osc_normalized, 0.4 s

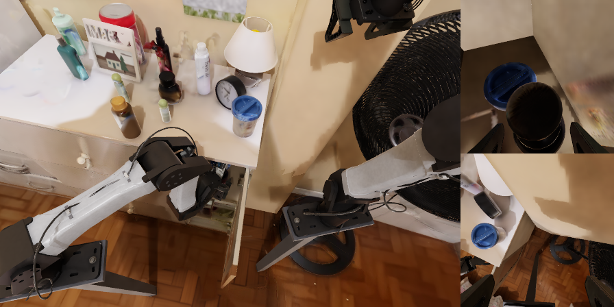R 275 -350 659, 44 1 -90, 2 -100 0, 92. L 271 -100 122, 65 -55 -51, -65 -76 -2, 70. Camera -122 -2 899, 53 -17 -83, -20 -98 7

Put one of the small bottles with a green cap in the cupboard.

[0.000, 0.000, 0.000, 0.000, 0.000, 0.000, -1.00, -0.251, 0.239, 0.147, 0.000, -0.001, 0.027, -0.54]
